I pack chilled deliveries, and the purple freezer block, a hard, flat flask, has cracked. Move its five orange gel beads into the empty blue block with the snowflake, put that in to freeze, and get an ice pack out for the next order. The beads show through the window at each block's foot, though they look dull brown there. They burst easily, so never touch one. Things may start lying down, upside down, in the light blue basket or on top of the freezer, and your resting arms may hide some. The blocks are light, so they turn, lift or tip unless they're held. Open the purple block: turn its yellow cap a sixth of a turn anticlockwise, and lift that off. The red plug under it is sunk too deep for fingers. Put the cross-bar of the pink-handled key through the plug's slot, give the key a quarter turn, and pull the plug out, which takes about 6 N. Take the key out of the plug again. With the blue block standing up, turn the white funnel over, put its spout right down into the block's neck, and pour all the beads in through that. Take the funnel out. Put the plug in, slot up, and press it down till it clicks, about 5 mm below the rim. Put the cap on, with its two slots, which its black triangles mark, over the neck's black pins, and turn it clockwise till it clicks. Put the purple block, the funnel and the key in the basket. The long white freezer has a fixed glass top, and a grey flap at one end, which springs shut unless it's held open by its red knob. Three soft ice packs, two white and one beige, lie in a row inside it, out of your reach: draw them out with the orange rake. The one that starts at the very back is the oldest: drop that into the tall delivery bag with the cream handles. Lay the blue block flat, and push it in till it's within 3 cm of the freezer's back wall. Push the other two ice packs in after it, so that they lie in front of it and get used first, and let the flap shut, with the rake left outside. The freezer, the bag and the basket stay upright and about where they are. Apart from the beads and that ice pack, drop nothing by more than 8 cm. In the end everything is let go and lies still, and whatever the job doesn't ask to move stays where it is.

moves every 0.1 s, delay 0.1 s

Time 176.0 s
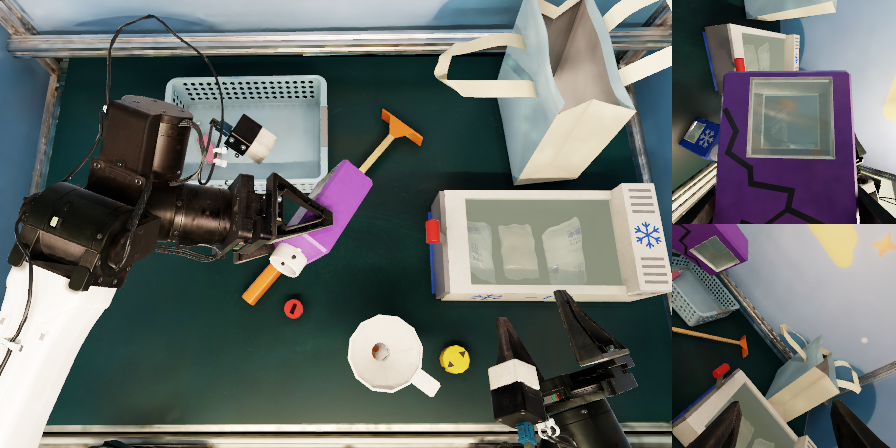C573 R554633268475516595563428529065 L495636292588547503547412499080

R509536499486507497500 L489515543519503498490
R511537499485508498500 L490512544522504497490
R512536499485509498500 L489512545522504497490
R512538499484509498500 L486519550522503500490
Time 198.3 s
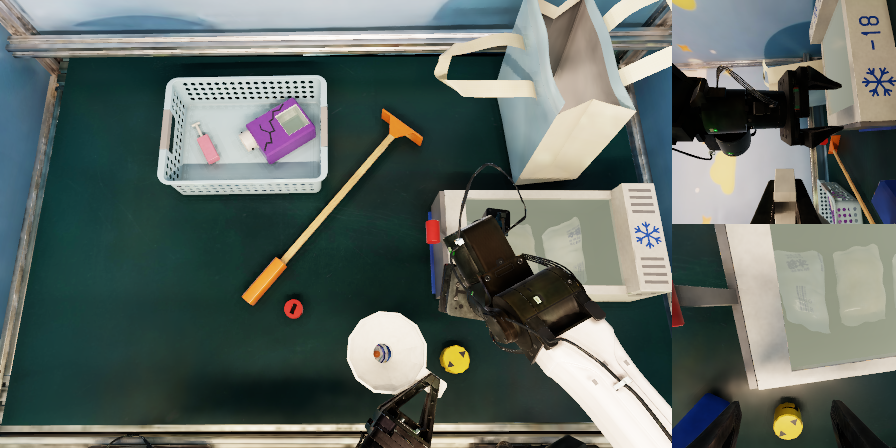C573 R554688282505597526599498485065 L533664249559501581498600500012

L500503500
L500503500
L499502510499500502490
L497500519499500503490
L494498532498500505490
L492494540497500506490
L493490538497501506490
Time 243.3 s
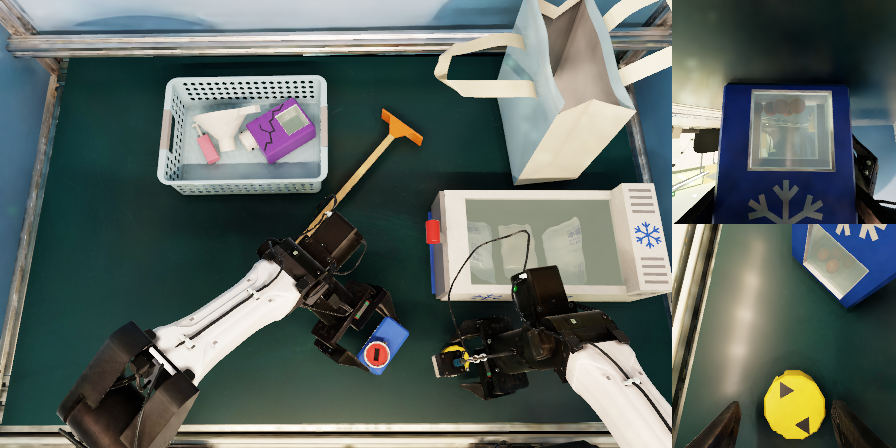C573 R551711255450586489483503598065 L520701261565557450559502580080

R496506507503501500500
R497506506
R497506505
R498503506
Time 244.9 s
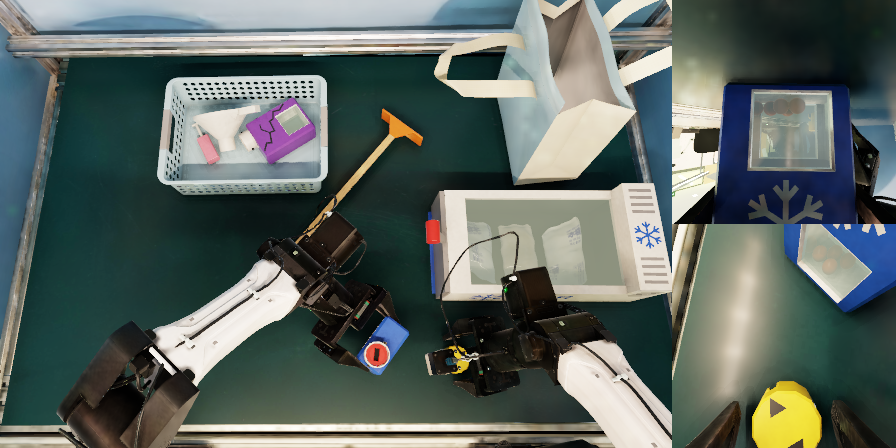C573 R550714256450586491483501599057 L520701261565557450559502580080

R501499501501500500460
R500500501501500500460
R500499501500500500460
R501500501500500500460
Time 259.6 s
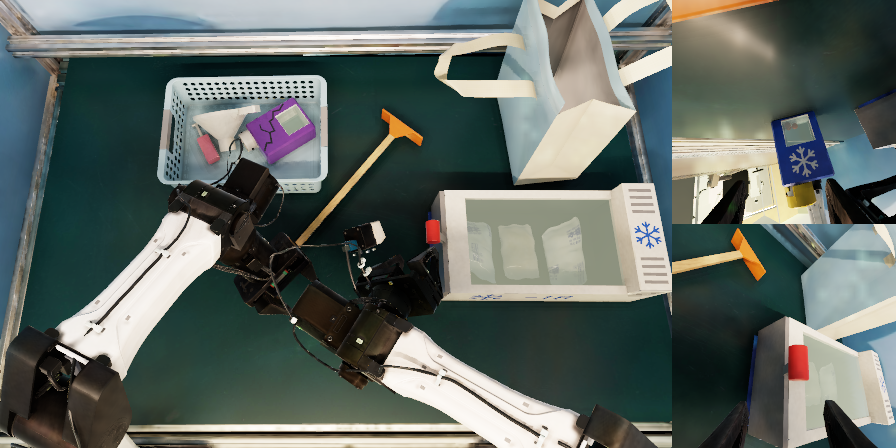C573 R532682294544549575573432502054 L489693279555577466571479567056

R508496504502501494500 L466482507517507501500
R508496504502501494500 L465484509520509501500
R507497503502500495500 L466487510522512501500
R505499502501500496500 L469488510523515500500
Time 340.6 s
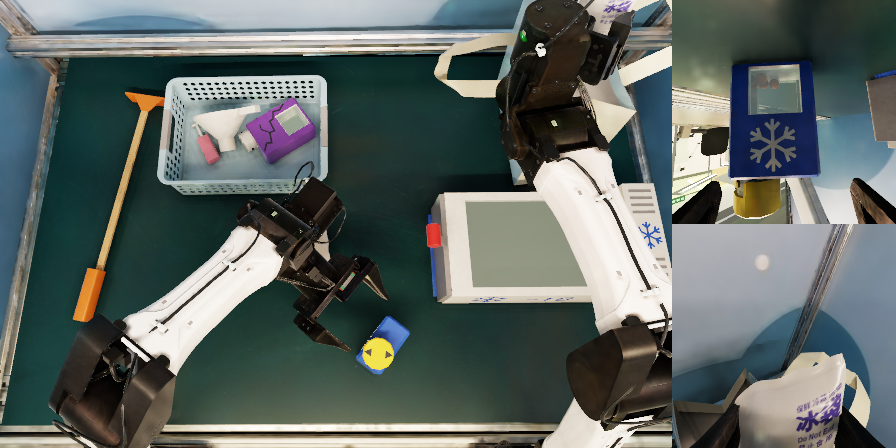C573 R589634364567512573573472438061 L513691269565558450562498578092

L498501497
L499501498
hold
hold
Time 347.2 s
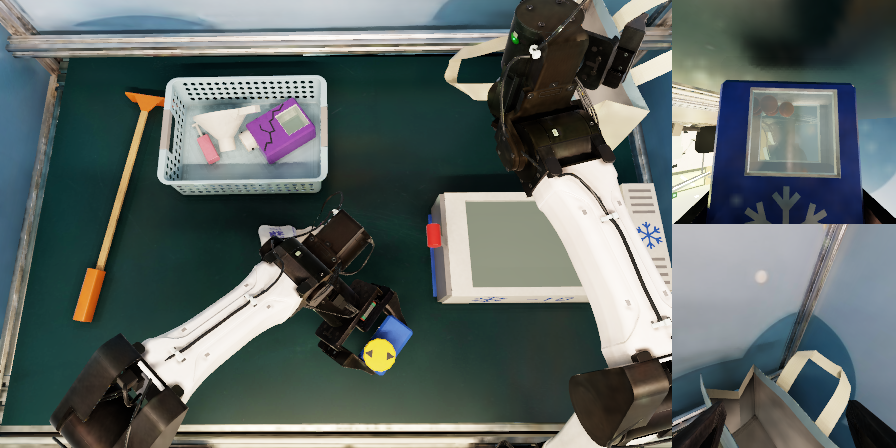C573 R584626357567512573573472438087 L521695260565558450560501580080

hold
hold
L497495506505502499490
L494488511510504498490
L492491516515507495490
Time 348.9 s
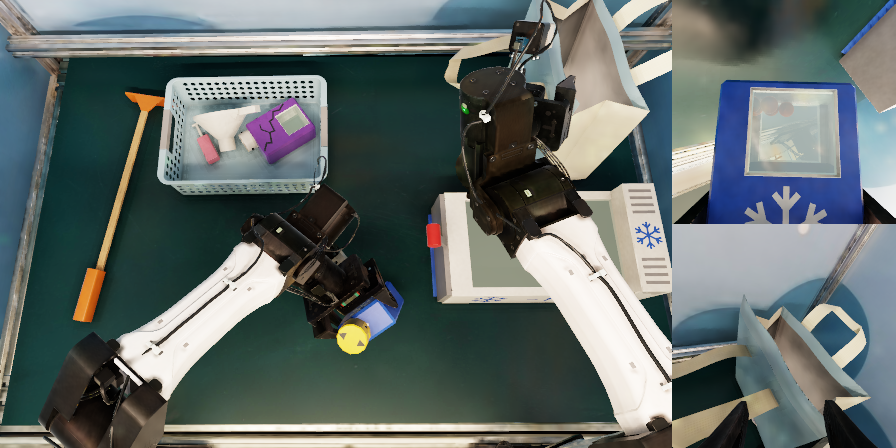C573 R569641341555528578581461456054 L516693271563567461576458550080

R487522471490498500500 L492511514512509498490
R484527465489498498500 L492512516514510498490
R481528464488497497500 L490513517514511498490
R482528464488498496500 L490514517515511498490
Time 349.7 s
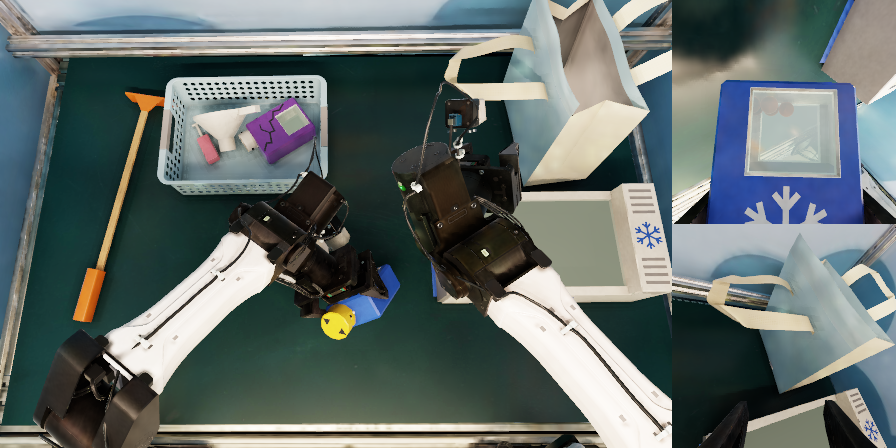C573 R555654324548541578584451475054 L512693277561572467579444525080

R487524466491499494500 L490514516513511499490
R492518473493500494500 L492514514510508500490
R494520474493500493500 L492516513510509500490
R494522474493501492500 L491516513510510500490
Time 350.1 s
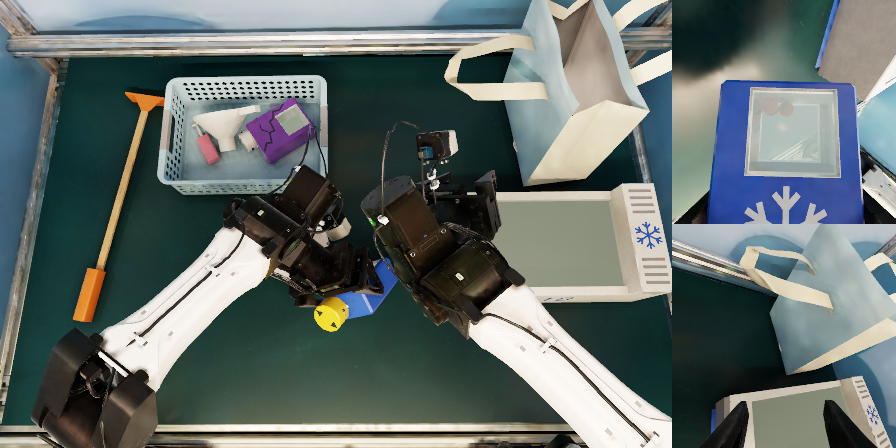C573 R549660316545545577583447482054 L510693279561574470579440512080

R489528469492500490500 L490515515512511500490
R491524474493500491500 L491515515510509500490
R493527474492500490500 L491516515510509500490
R493530473492500488500 L490516515511510500490
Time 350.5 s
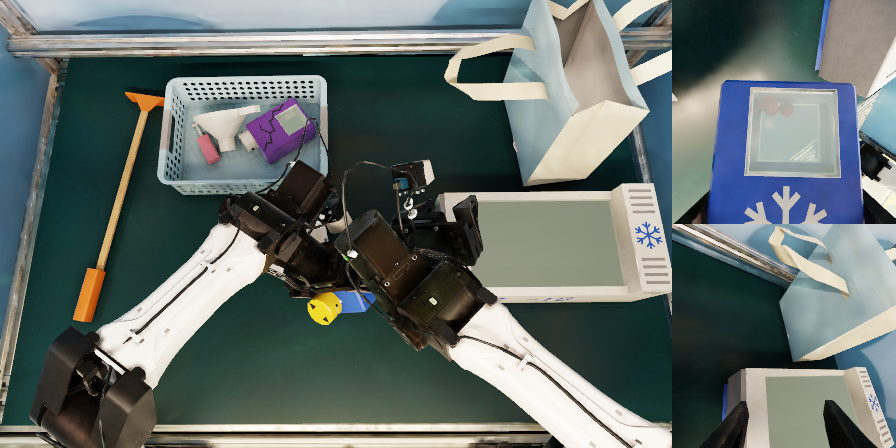C573 R543665308544547577581443489054 L509693282559575472578438499080

R489533468492499486500 L489516516513512500490
R486533465492498485500 L488515518515514500490
R488530464494498485500 L487514519516515500490
R494523470496500487500 L489514517514513500490
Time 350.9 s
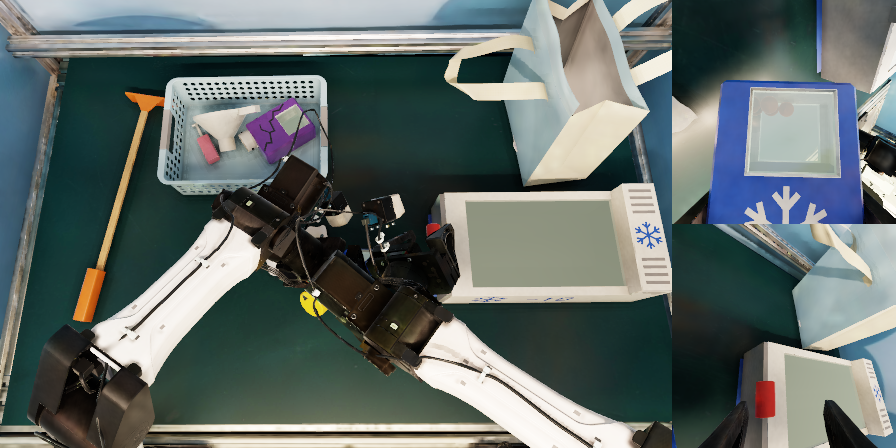C573 R535673298543548576577436497054 L506693285558578475576438483080

R499519484498500490500 L487515518515515501490
R501516497500501492500 L486514519517517501490
R508514504500502492500 L484513521519519501490
R512513507499502492500 L482513522520520501490
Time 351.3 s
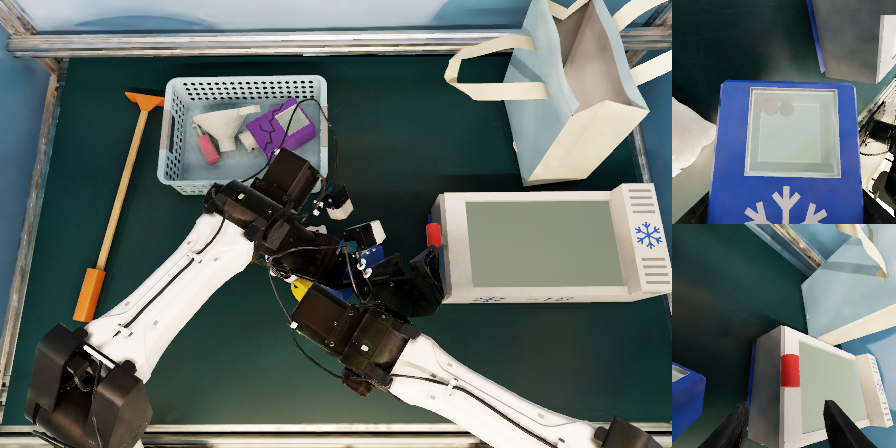C573 R531678293542548577575433501054 L503693288556580479572440464080

R513510506499502492500 L482514522520521502490
R511507504499502492500 L482513522520522502490
R509504503499502493500 L482513522519522502490
R508504502499501493500 L481514521519522503490
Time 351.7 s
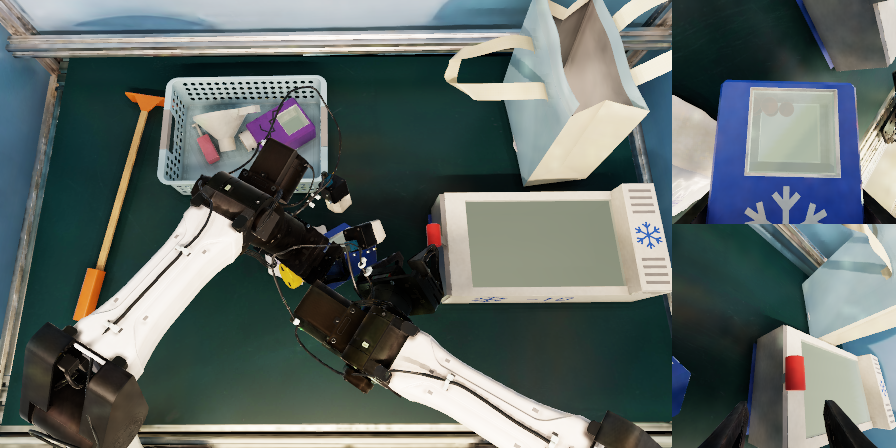C573 R532680294543548577574433501054 L499692293553583484563449441080

R508504502499501493500 L480515521518523504490
R509504502499501493500 L480516520518523504490
R508504501499502493500 L480515520518523504490
R507504501499501494500 L480515520517523505490
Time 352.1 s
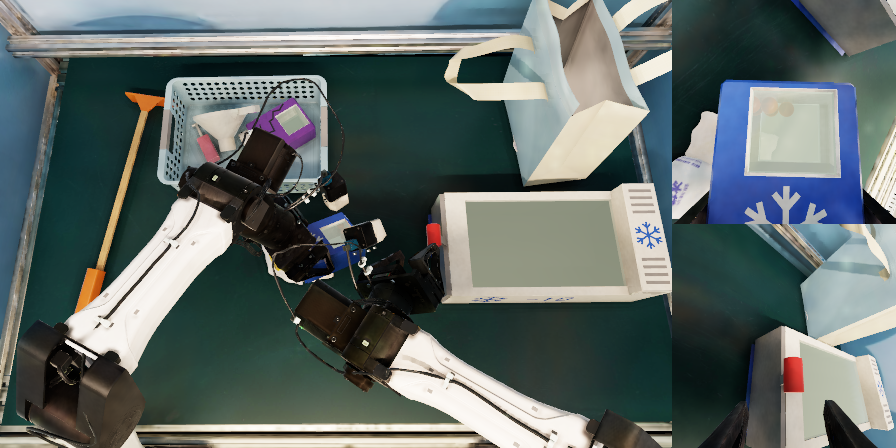C573 R532680295544547577573431500054 L494692297549586489549462422080

R504502500499501496500 L480514521517524505490
R502499500 L481513522517524505490
R502498499 L485515517513518504490
L485516514511517505490
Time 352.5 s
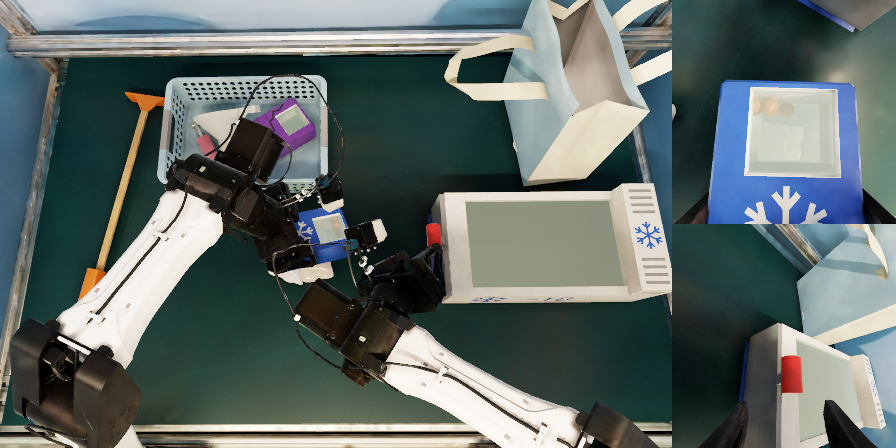C573 R534681295547545576569428501054 L489692302546589494533477408080

L486516513509516505490
L486515513509515504490
R498499501 L486513514510517504490
R498499501 L487513514511520504490
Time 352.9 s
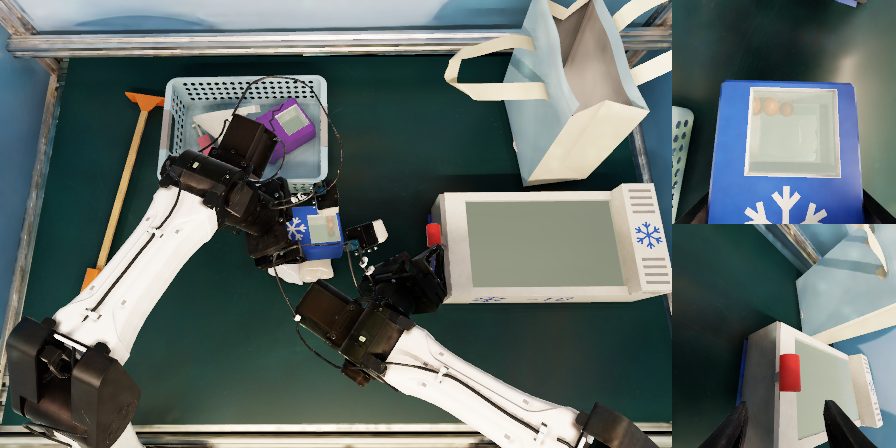C573 R534681294547545576569427501054 L486692304543590496519487403080

R498499501 L490513512509517504490
R498499501 L490513511507514504490
L489514511505510504490
L490515510503507503490
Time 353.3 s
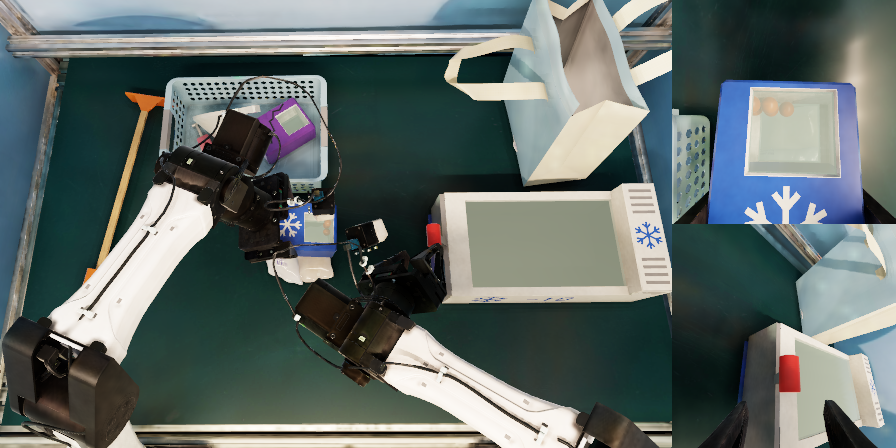C573 R534681295547545576570428500054 L484692306541591499505496400080

L491515509502504503490
L494515508501503502490
L495515507500502502490
L496515507
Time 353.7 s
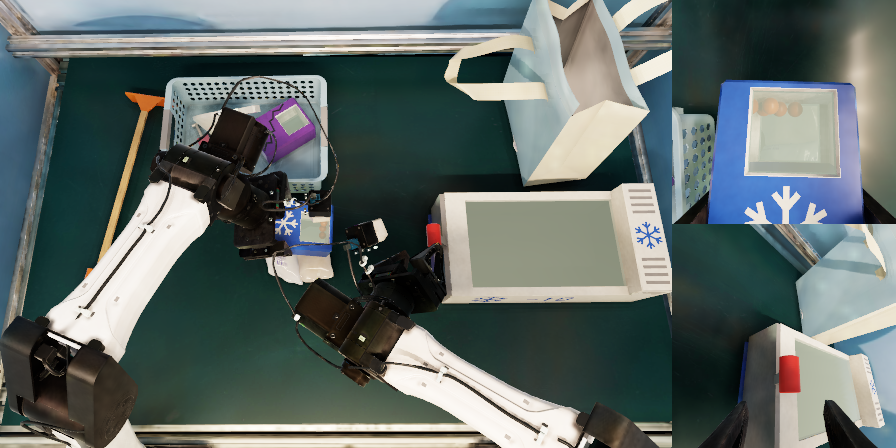C573 R534681295547545576570428500054 L483692307540592499500499400080

L496515507
L496513506
L497507504
L499501503
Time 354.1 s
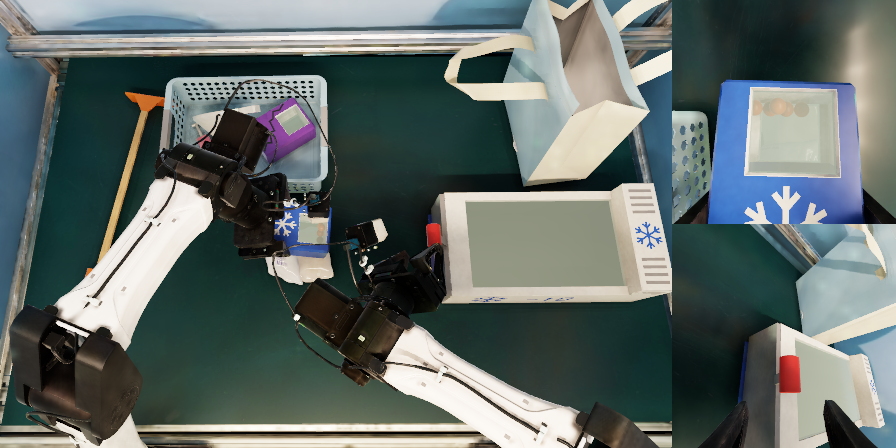C573 R534681295547545576570428500054 L481695307538592497500497400080

L501498502
L501498502
L501499501
L501498501
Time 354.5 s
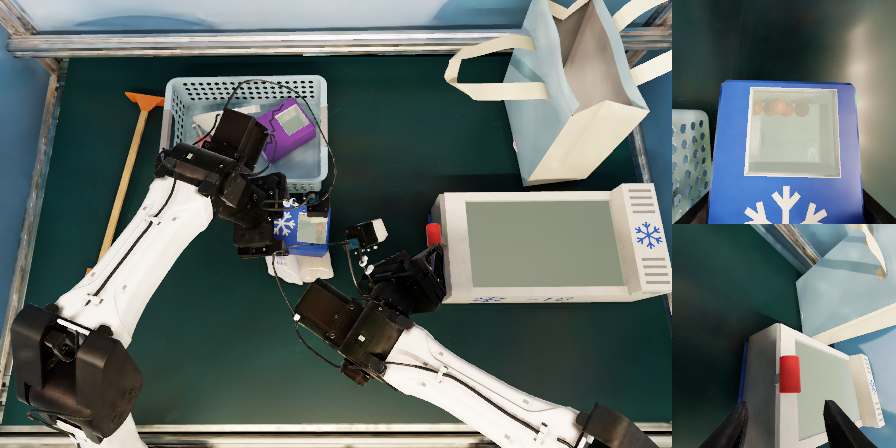C573 R534681295547545576570428500054 L481696308538592497499497400080

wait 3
R502499501501499501500
R503497502502499502500
R508500505502498502500
R513502506501498502500
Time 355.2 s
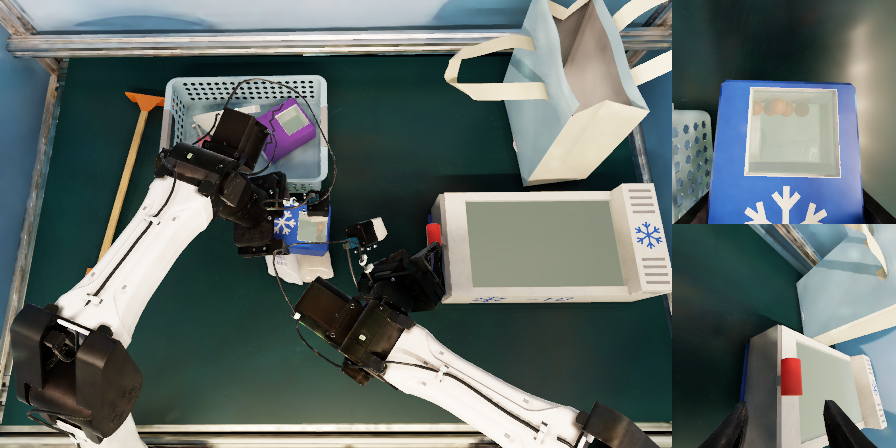C573 R534681295546545576570429500054 L481696308538592498499498400080

R514504509500497502500
R510505513500497504500
R506507515499496504500
R505508516499496503500
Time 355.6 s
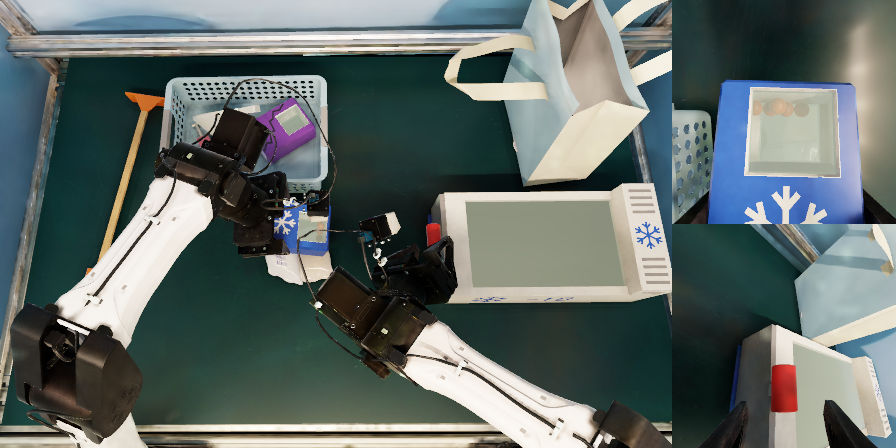C573 R539684299546545576570429500054 L481696308538592498499498400080

R502505512500496503500
R500502509500497502500
R498500504500497502500
R499499502
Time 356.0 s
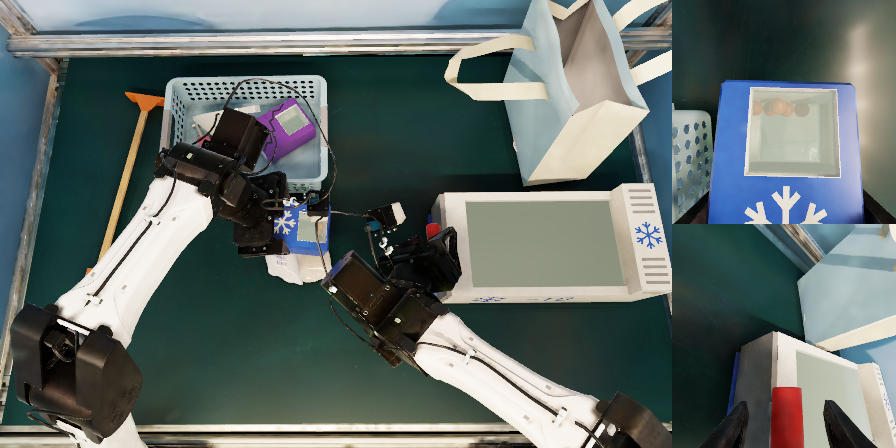C573 R541686303545546576571429500054 L481696308538592498499498400080

R501500500500498500500
R503500499500499499500
R503500498
R503500498
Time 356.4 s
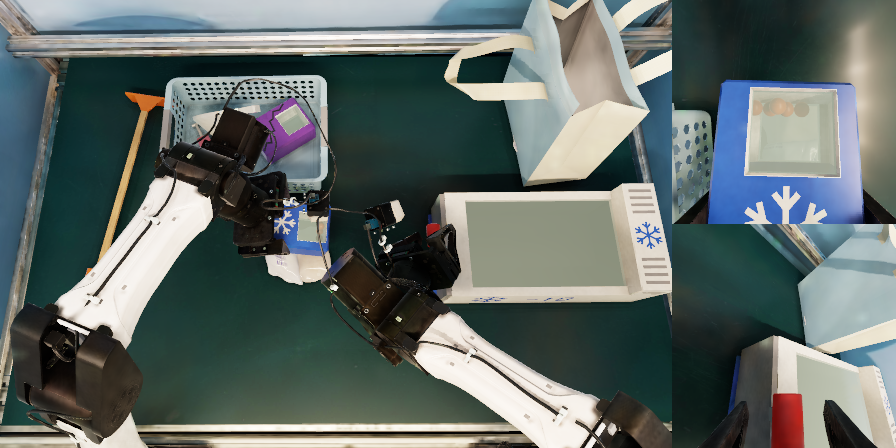C573 R540686304545546577571429501054 L481696308538592498499498400080

R503500498500499499460
R503500498500499499460
R503500498500500499465
R503500497500500500481
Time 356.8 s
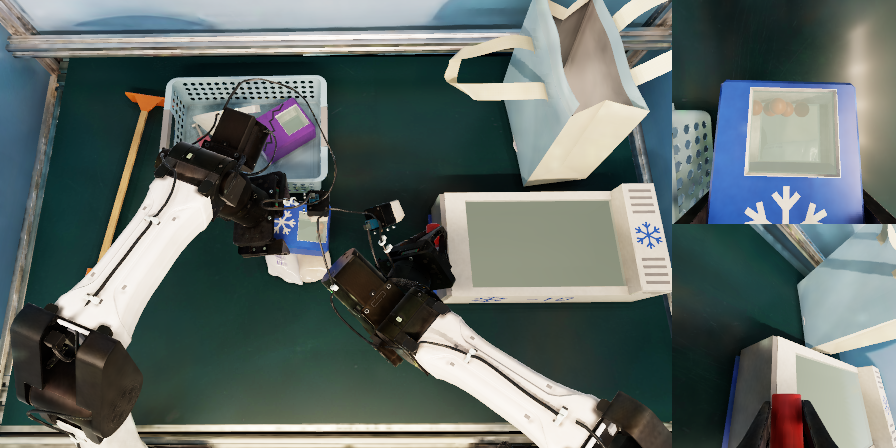C573 R540686304545545577570429501020 L481696308538592498499498400080

R503500497500500500481
R503500498500500500481
R503499498500499504490
R503498498499499509490
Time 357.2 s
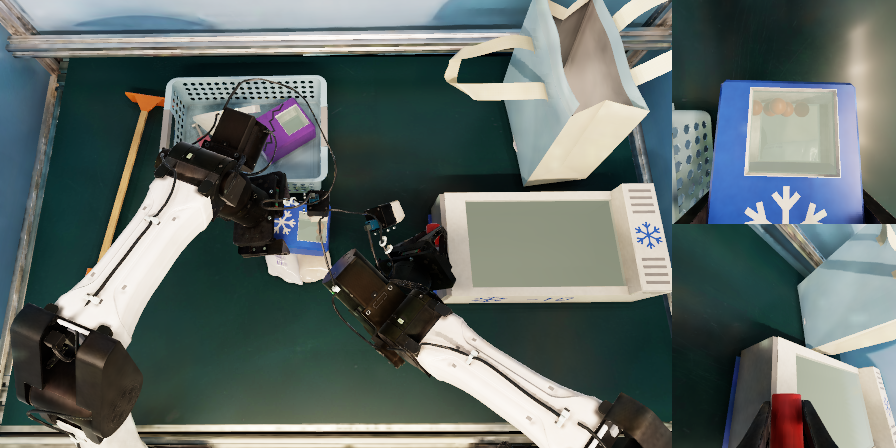C573 R540686304544545578571429501020 L481696308538592498499498400080

R506497498499499516490
R508496498499499521490
R509496498499500524490
R509496498499500526490
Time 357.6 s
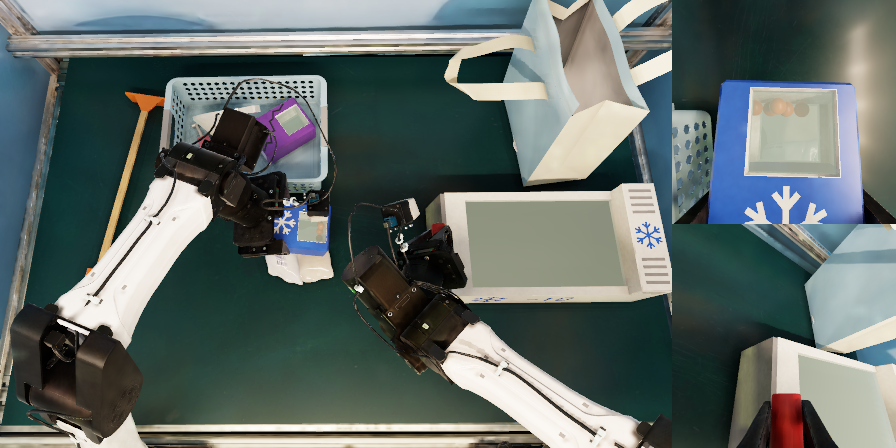C573 R543685304535552578582443501020 L481696308538592498499498400080

R509497498499500525490
R509497498499500526490
R509498498499500526490
R509498497499499526490
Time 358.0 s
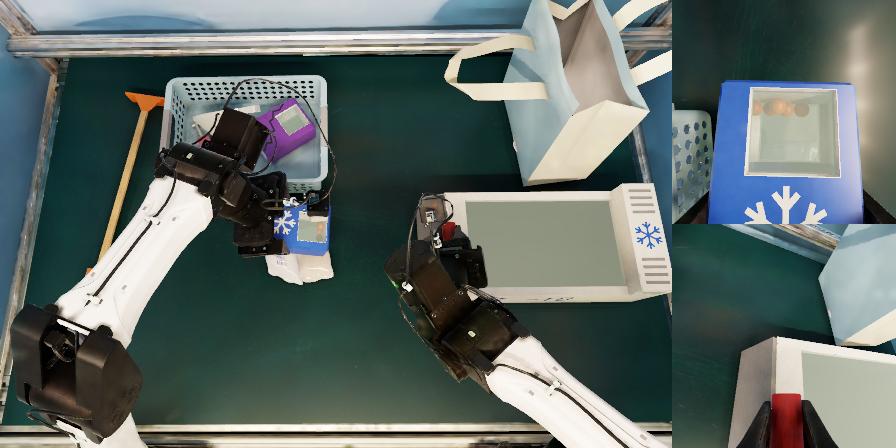C573 R546684304520559578594467501020 L481696308538592498499498400080

R509499497499499526490
R509499497499499525490
R508500497499499524490
R508500497498499524490
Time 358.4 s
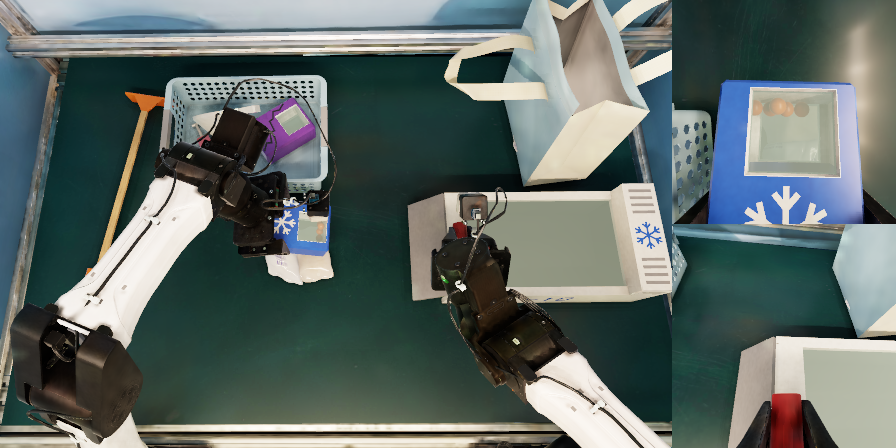C573 R550684304503563578600493501020 L481696308538592498499498400080

R507501497499499524490
R507501497498499523490
R507501497498498523490
R506502497498498523490
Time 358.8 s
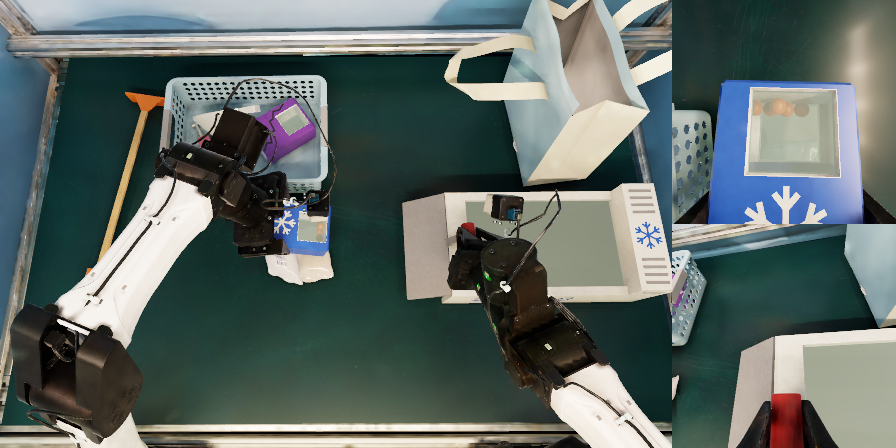C573 R553685304488562578598518501020 L481696308538592498499498400080

R506502497499498524490
R506503497498498524490
R505505497498498522490
R503507497497498520490
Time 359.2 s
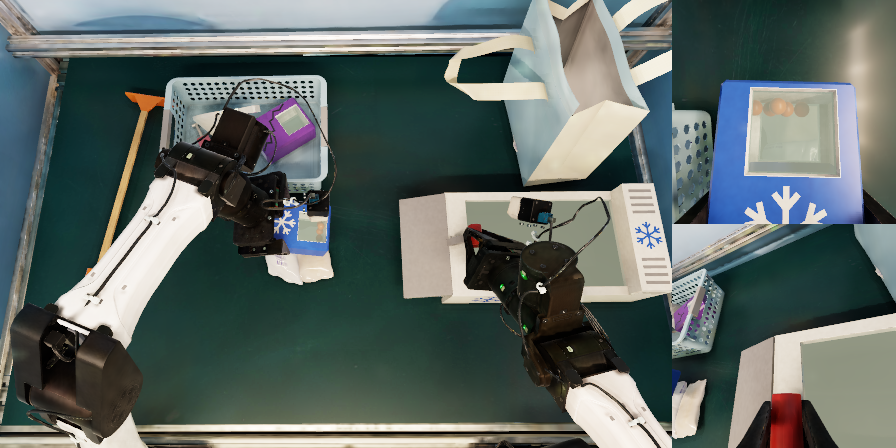C573 R556687304474558577591541501020 L481696308538592498499498400080

R502507497497498517490
R500505498497499512490
R501505498498498514490
R503505498498498518490
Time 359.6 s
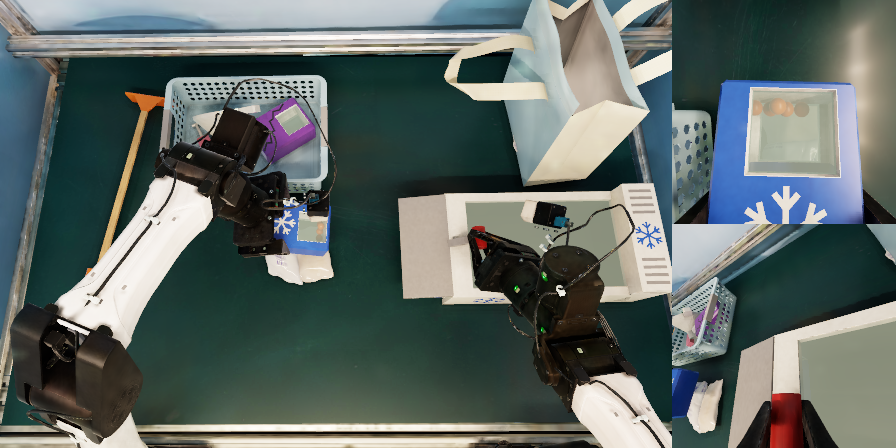C573 R558689303465553577585553501020 L481696308538592498499498400080

R504506499498499518490
R504506499498499515490
R503505500498500510490
R502503500498500507490
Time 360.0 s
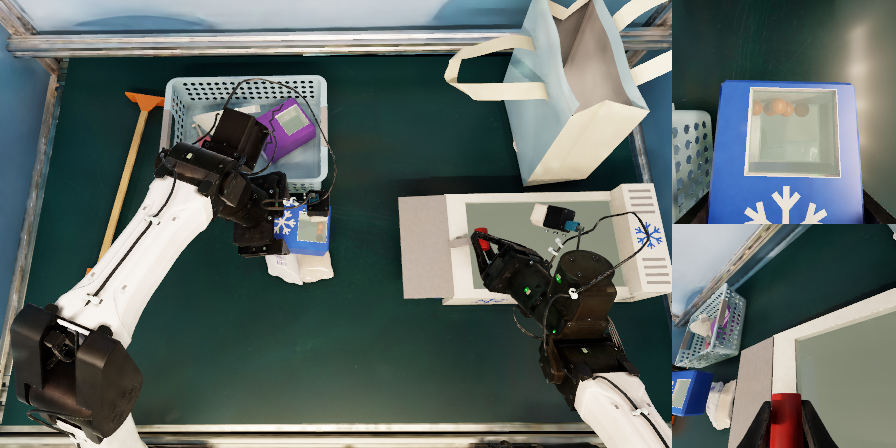C573 R559690303457548577576565501020 L481696308538592498499498400080

R501502500498500504490
R501502500498500503490
R502502500498500503490
R502502500498500503490
R502502500498500503490
R502502500498500503490
R502502500
R502502500 L511503499501499500490
R502502500 L523507498501498499490
R502502500 L535509497501496499490
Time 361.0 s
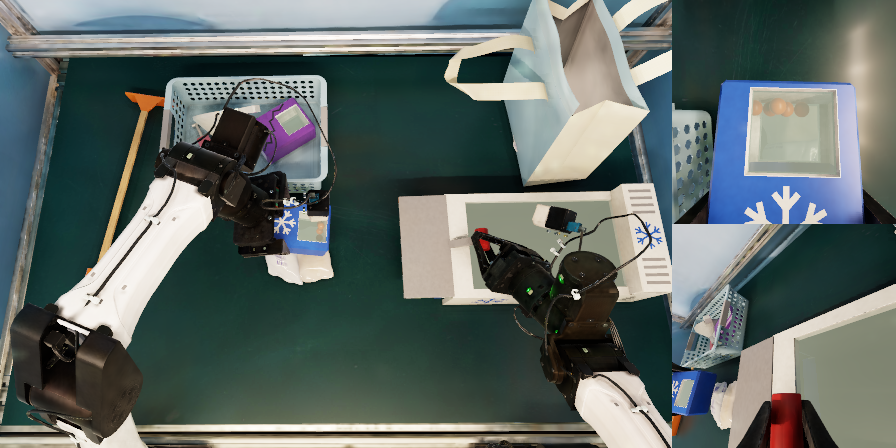C573 R559690303456547577574567501020 L482695308539592498500498400080

R502502500 L544511496501495499490
R502502500 L536513497500495499490
R502502500 L534518499499494500490
R502502500 L534524501499493500490
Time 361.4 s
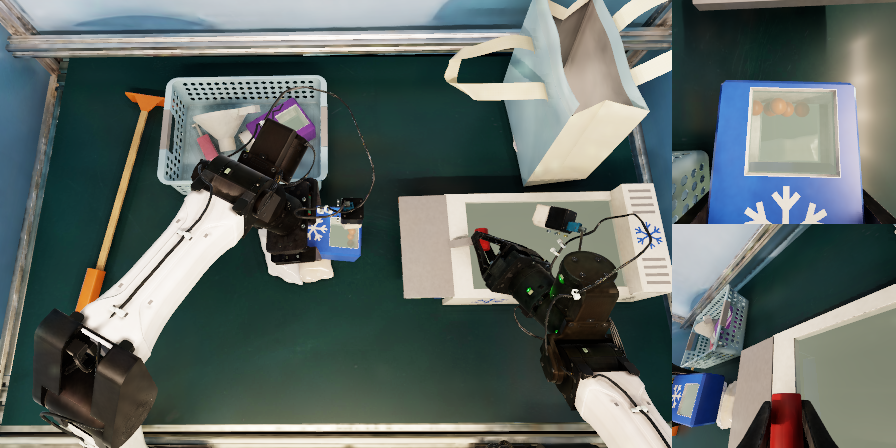C573 R559690303456547577574567501020 L496695305542591500500500400080

R502502500 L525526504498493501490
R501502500 L525535503497495501490
R502502500 L525541501496496500490
R502502500 L532538504498497498490
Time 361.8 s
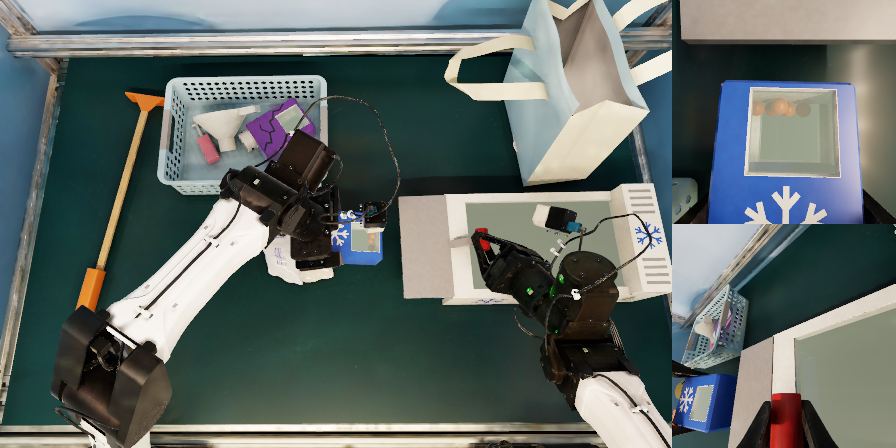C573 R559690303456547577574567501020 L504698304543590501504499400080

R502502500 L538532504499498496490
R501502500 L530524504499499496490
R502502500 L528522505499498494490
R502502500 L525522506498498492490
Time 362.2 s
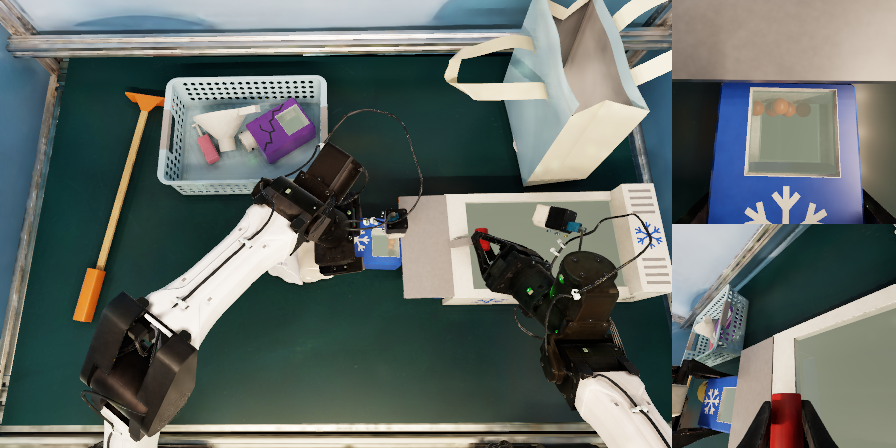C573 R559690303456547577574567501020 L513705303545589500504498400080

R502502500 L523524504498498492490
R502502500 L521525506499498492490
R502502500 L519523505500499493490
R502502500 L517524503500500494490
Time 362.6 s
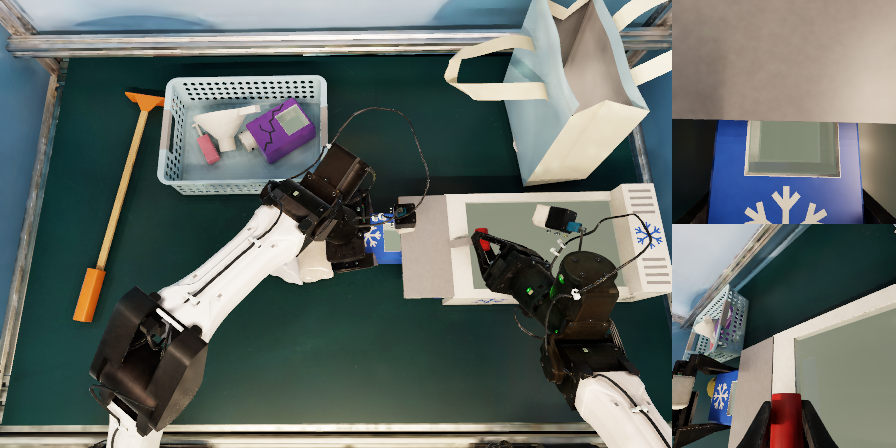C573 R559690303456547577574567501020 L518706306551586502506499400080

R502502500 L516524502499501495490
R501502500 L513524501499501496490
R501502500 L511525498498500497490
R502502500 L510526496497500497490
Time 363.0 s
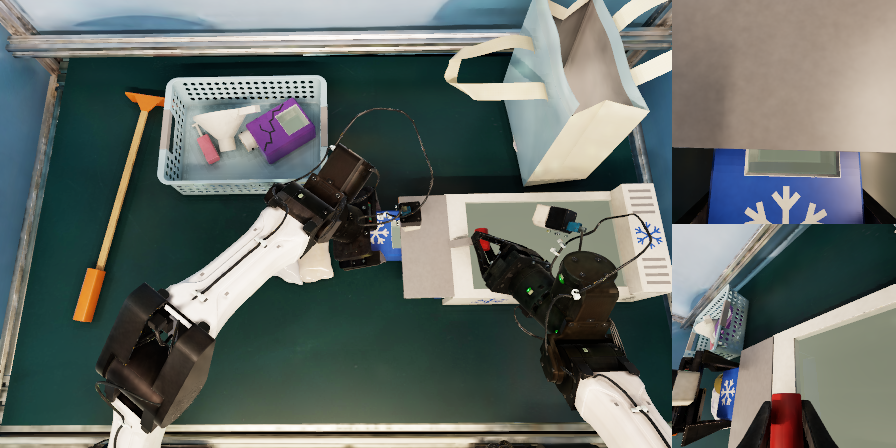C573 R559690303456547577574567501020 L521707307555583504505501400080

R502502500 L509528493495500498490
R502502500 L506528493495500499490
R501502500 L504528493495500500490
R501502500 L502526494496500500490
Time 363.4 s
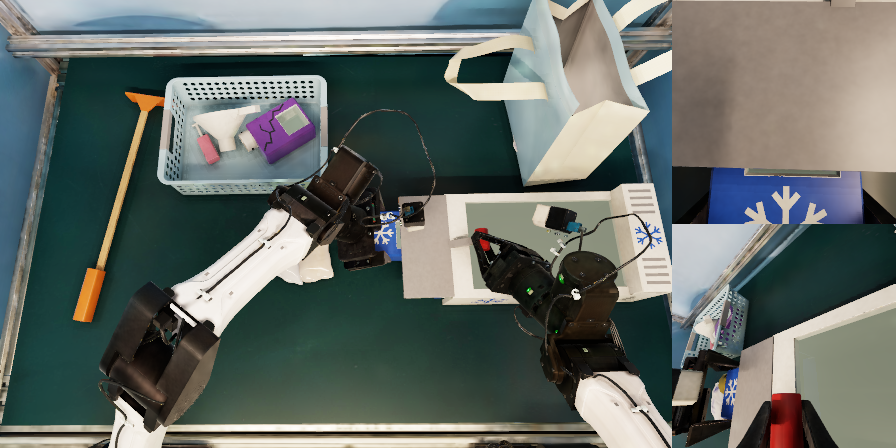C573 R559690303456547577574567501020 L523708307557582504506500400080

R502502500 L502525494496500500490
R502502500 L502525494496500500490
R502502500 L502524494496500501490
R502502500 L501521495497501501490
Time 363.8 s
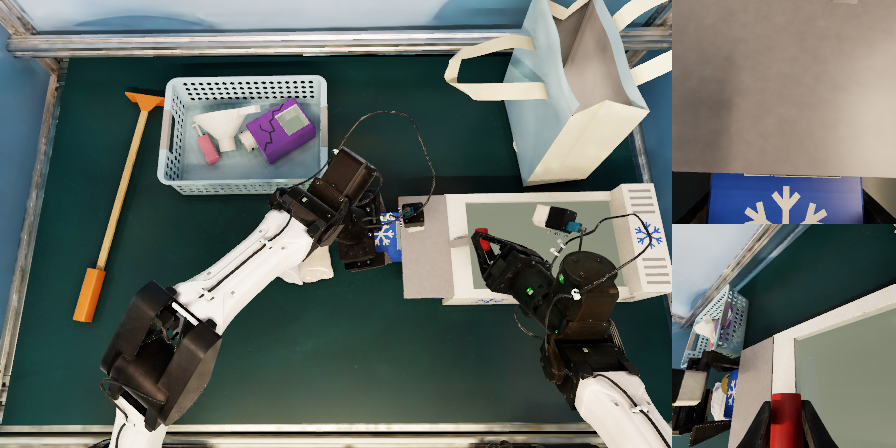C573 R559690303456547577574567501020 L523710307558581503506499400080

R502502500 L500514496
R502502500 L500504499
R501502500
R501502500
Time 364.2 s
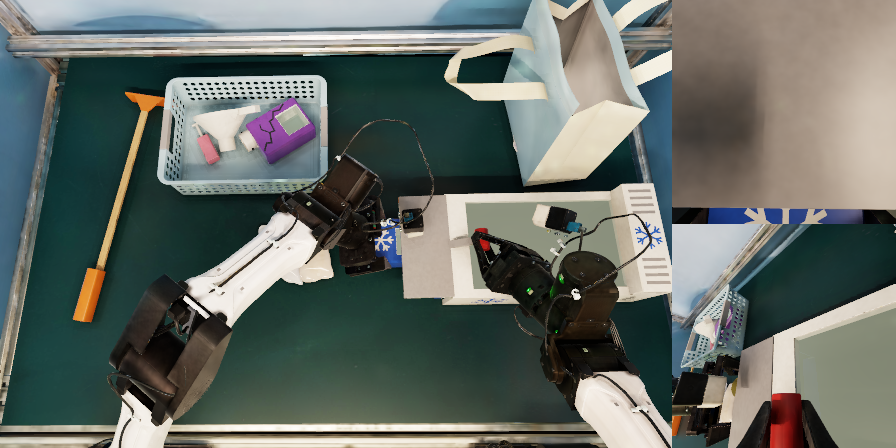C573 R559690303456547577574567501020 L524714306557582501505497400080

R502502500
R501502500
R501502500
R502502500
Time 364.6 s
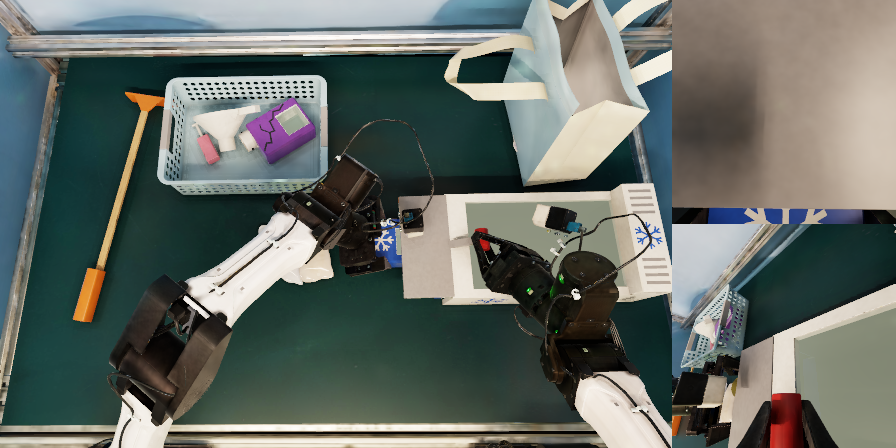C573 R559690303456547577574567501020 L524714306557582501505497400080

R502502500
R502502500
R502502500
R501502500
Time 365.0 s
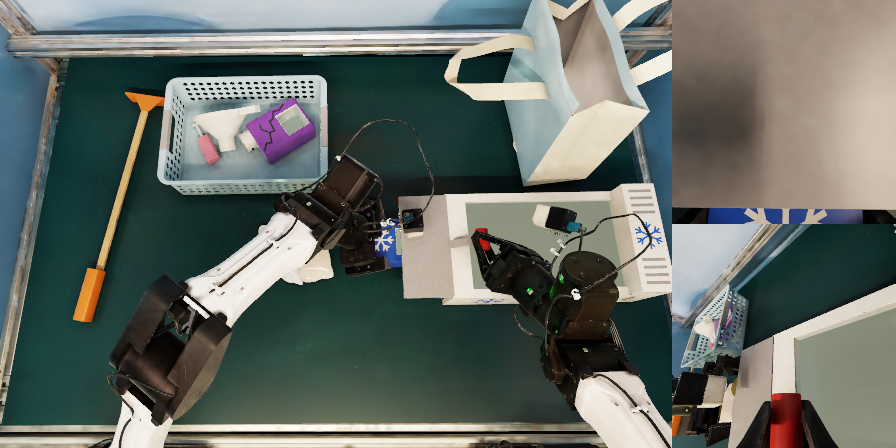C573 R559690303456547577574567501020 L524714306557582501505497400080

R502502500
R502502500
R502502500
R501502500
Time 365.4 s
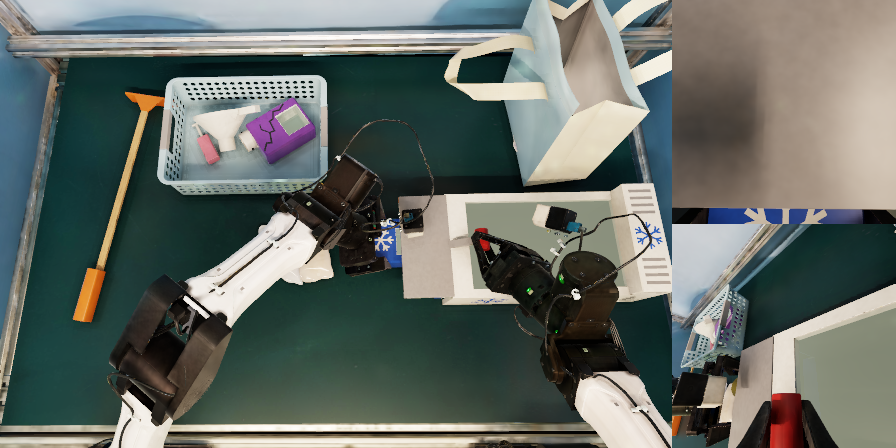C573 R559690303456547577574567501020 L524714306557582501505497400080

R501502500
R502502500
R501502500
R502502500
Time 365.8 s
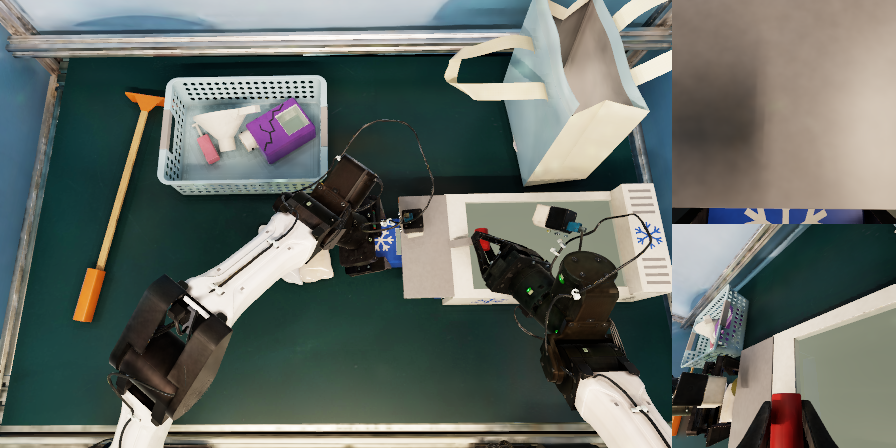C573 R559690303456547577574567501020 L524714306557582501505497400080

R502502500
R502502500
R501502500
R501502500
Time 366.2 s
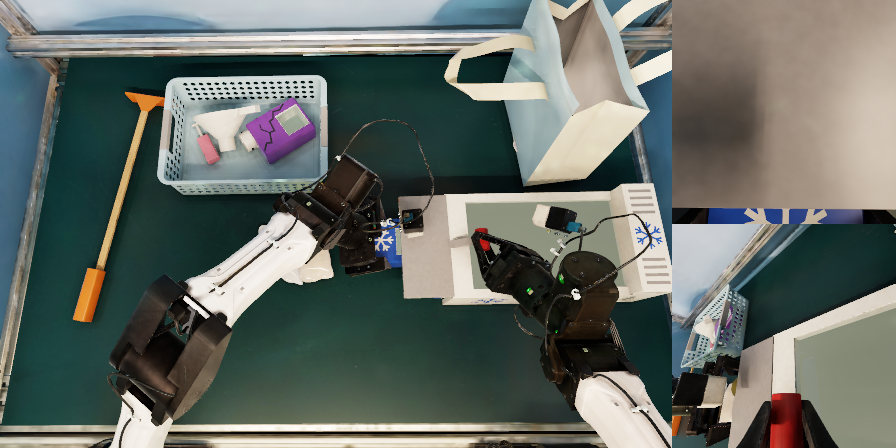C573 R559690303456547577574567501020 L524714306557582501505497400080

R502502500
R502502500
R501502500
R501502500
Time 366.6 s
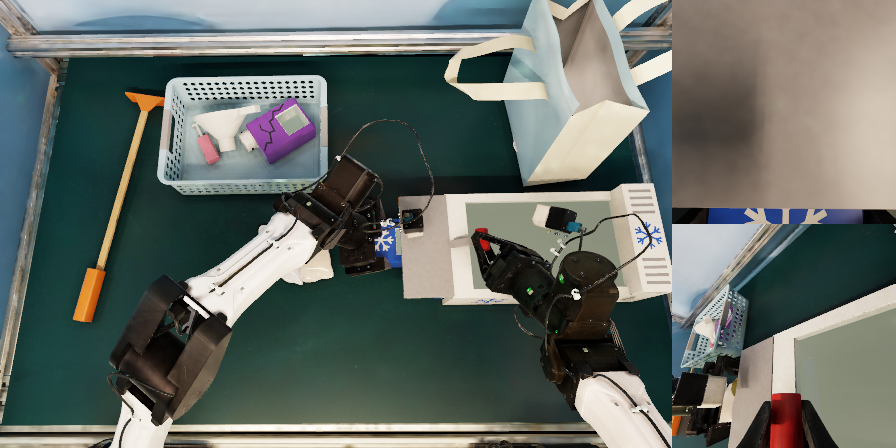C573 R559690303456547577574567501020 L524714306557582501505497400080

R502502500
R502502500
R501502500
R502502500
R502502500 L500500500499499500514
R501502500 L500500500499499500513
R501502500 L500500500500500500512
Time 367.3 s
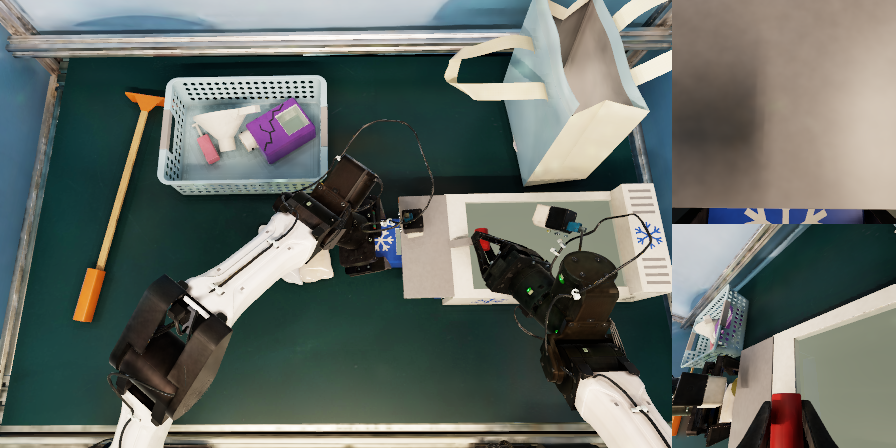C573 R559690303456547577574567501020 L524714306557582500505497400086

R502502500
R502502500
R501502500
R501502500 L493493500
R502502500 L487486500
R502502500 L483477499
R502502500 L479469499
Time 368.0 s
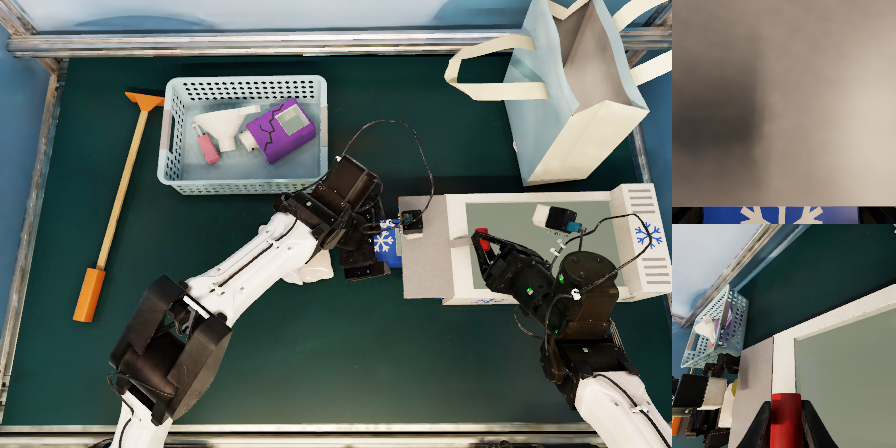C573 R559690303456547577574567501020 L523714305557582499504496400092

R501502500 L478451503
R501502500 L479440504504500498500
R502502500 L470452502502496500460
R502502500 L462465500501491502460
